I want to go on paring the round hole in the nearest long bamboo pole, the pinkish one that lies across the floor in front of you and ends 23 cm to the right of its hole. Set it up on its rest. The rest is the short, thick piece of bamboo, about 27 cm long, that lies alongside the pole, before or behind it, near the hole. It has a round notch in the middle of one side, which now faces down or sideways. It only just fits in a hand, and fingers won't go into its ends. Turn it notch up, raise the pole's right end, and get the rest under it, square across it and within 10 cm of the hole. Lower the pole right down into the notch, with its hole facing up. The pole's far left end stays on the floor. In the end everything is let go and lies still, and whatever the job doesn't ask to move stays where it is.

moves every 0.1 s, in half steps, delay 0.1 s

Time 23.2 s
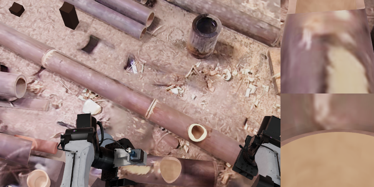C568 R581771304505600509452510413074 L494746293573567489493492401085

R499500498500498500460
R499500498500498500460
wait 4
R499490498
R499478498497500499490
R496450500497500497490
R495420502
R493382503495500493490
R499344512499500487490
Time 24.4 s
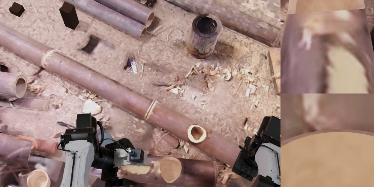C568 R580770302502600504451505413074 L494746293573567490493492401085

R504312529507498482490 L503502503500498500490
R503292531510498478490 L507502506501494502490
R498288525510498478490 L516502511500488500490
R490294513506498480490 L524500516502484499490
R485312505504500483490 L535502520502478499490
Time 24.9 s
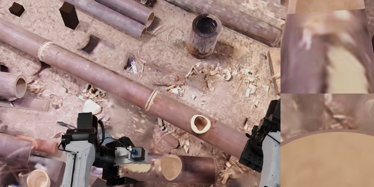C568 R581748305507600501452504412074 L494746294573568492497492400085

R481324497504500483490 L541504524501472497490
R482350493504500485490 L543504529500468496490
R483376490505500487490 L543502538502464495490
R486406489506500489490 L542500545505462496490
R490422491507500490490 L541498550509462496490
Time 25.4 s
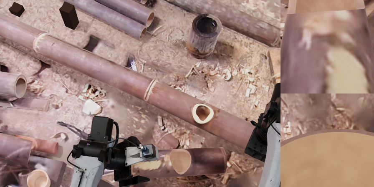C568 R580730307511599499452504412074 L501747295572569500510490401085

R492430497509500490490 L542496556512458497490
R494432501510498489490 L544494561515456495490
R495432502512498488490 L545490568519454494490
R497434503512498488490 L547484573524452494490
R497438503512498488490 L547478578527450492490
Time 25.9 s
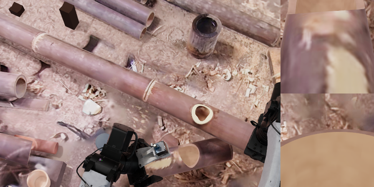C568 R579728306510599497452502412074 L509750296568572510528486405085

R497448503510498489490 L549470581531448491490
R498462501509500492490 L547464582534446487490
R502482499505500496490 L545458583536444487490
R505498502 L544454581537444486490
R506508504 L543452579537444484490
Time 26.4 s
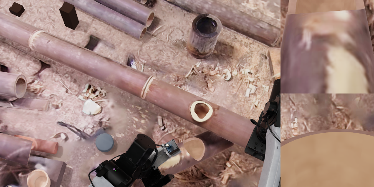C568 R578720306515599502453509412074 L515754297560577523547489412085

R506508504 L544450577538444481490
R506508504 L544446575539444479490
R506508504 L545440572541442478490
R506508504 L542438571541440478490
R504508505 L539436570539436479490
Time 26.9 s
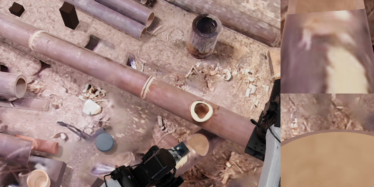C568 R578720306515599502453509412074 L521756296551578535562495421085

R504506505 L537434569538432477490
R502506504 L533434566538432477490
R502506504 L531434565539434474490
R501506502 L524432564537442475490
R501506502 L519430564537450475490
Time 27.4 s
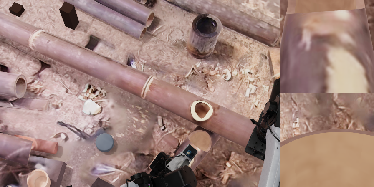C568 R578720306516599503453510412074 L526757295539578549577502436085

R500506500 L516428561537458475490
R500506500 L517430558537466475490
R498504501 L520428557535472476490
R497504499 L520428557535476476490
L522428556535478476490
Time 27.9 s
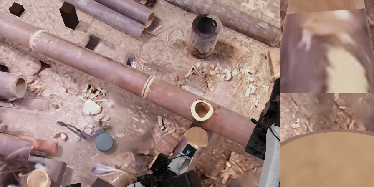C568 R579721307515599503453510412074 L526757296534577554583503444085

L522430556535478476490
L521432554535478476490
L522436549532480477490
L517444543528484479490
L511454535523486483490
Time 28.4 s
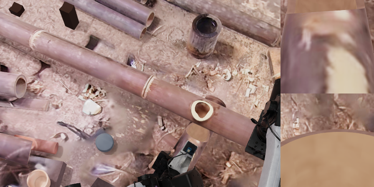C568 R579721307515599502453509412074 L528753299535572560585502447085

L506466528519488489490
L501474522515490494490
L497482514511494495490
L499490507505496498490
L499496503
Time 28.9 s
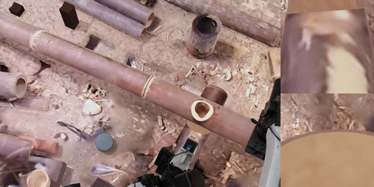C568 R579721307515599502453509412074 L529749302536564568588502452085

L497502499
L497506497
L498506496
L498506496
L497506497
L497506497
L497506497
L497506499
L497506499
L497504499
L499504498
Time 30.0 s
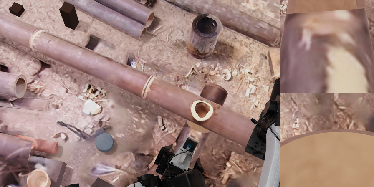C568 R579721307515599502453509412074 L529748303535563569588502453085

L499504498
hold
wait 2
R501510497 L501512497
R502522499 L501524497
R504542498501500502490 L502544499
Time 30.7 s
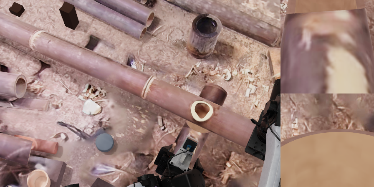C568 R578722306514599501453508412074 L529748303535564569588502453085

R510550502505500502490 L499564498
R512554508509498500490 L497574499
R514552511513498499490 L499570498
R514546516516496497490 L507550501501502493490
R514544518518496496490 L512536501502502490490
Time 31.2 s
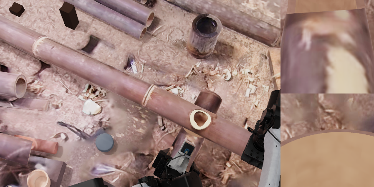C568 R579736303509600497451502413074 L527760302532566568588506453084

R515540520518496496490 L512526501502502490490
R516534521518496496490 L509524500502502490490
R514528522518496496490 L504522500502502495490
R512528523516496497490 L501522497
R511528521514496498490 L499516498
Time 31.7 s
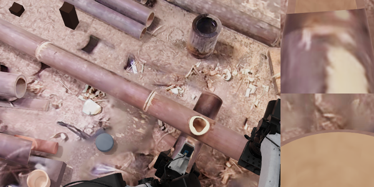C568 R579747302508600499451503413074 L529765303535564568588503452084

R511530521514496498490 L497512497
R511520519513496499490 L495512498
R510522518511496500490 L494512496
R509522516509496500490 L495510498
R506522515509496500490 L495510498
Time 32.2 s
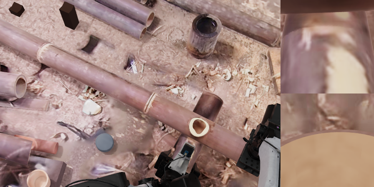C568 R580752303508600503452506413074 L529766303536564568588502452084

R506524513507498501490 L495508498
R506526513507498501490 L496506500
R504528509505498502490 L496506500
R503528507 L496506500
R502530504 L495506498
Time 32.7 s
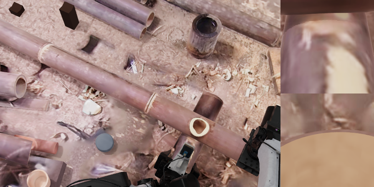C568 R581754304509599506452510413074 L529766303537563568588501452085

R501532502 L495504498
R501528502 L495504498
R500522500 L495506498
R500520500 L495504498
R497516499 L495504498
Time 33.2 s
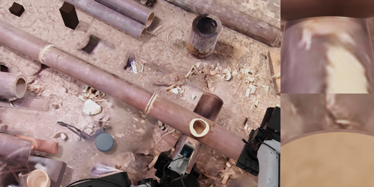C568 R581757304509599507452511413074 L529766303537563568588501452085

R497516499 L495504498
R497516499 L496504500
R497516499 L496504500
R497512499 L496504500
R497510499 L495504498
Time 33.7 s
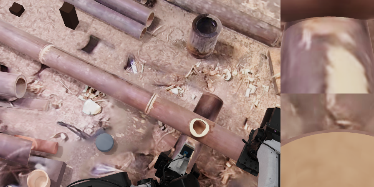C568 R581757305509599507452511413074 L529766303537563568588501452085

R497510499 L495504498
R497510499 L495504498
R497510499 L496504500
R497510499 L496504500
R497510497 L495504498
R497510497 L497504497
R497510497 L497504497
R497510497 L496504500
R497510497498498505522 L496504500499498503514
R497510497498498505522 L495504498499500503511
R497508497497500503520 L495504498499500503510
R496500500 L497504497
R494486501 L498496495
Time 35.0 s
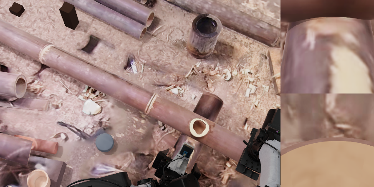C568 R582759304507600507454509411094 L529766303536563569588502452094

R496476500 L499488494
R494450496 L498464490
R493426494 L499446487
R490390491504504498500 L497424484
R485366487505504498500 L494414481
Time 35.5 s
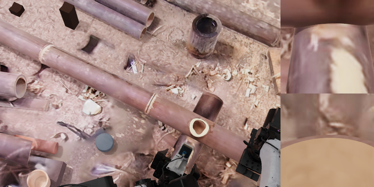C568 R581756303506600504454506411094 L528761302536563569588502452094

R479364477505504498500 L485410476
R472374466 L477412473497498508500
R471406463 L473424473496498511500
R473428468 L471432473495498513500
R480452478 L473454479495498513500
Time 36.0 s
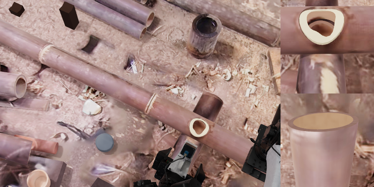C568 R579736300507599507454510412094 L528740298540560569588498452094

R486464489 L478466484497498512500
R489468496504506498500 L483486490498498510500
R491468500505506498500 L489494494498500505500
R493468503505504498500 L495494498
R493468503507504497500 L501490497
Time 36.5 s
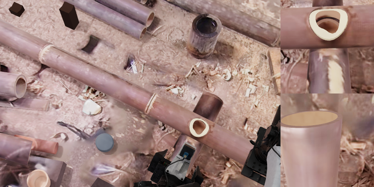C568 R578735297506600504454506412094 L525735295535563569588503452094

R495472504507504497500 L504490498
R498482501 L504492498
R500494500 L504490498
L505490498
R500504500 L506492499
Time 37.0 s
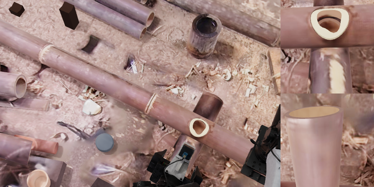C568 R577731298507599508452510413094 L524735295535563569588503452094

R500504500 L504496498
R500504500
R500504500
R500504500
R500504500
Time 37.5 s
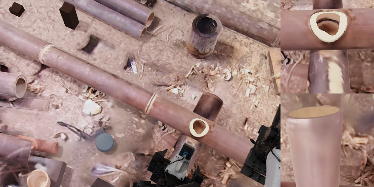C568 R577731298507599508452510413094 L525734295536563569588502453094

R500504500
R500504500
hold
hold
hold
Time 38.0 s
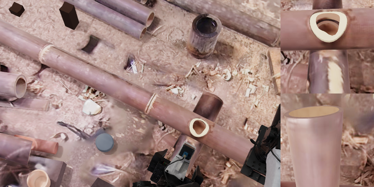C568 R577731298507599508452510413094 L525734295536563569588502452094

hold
hold
hold
hold
hold
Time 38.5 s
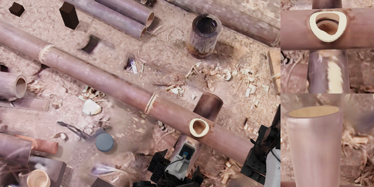C568 R577731298507599508452510413094 L525734295536563569588502452094

hold
hold
hold
hold
hold
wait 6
done
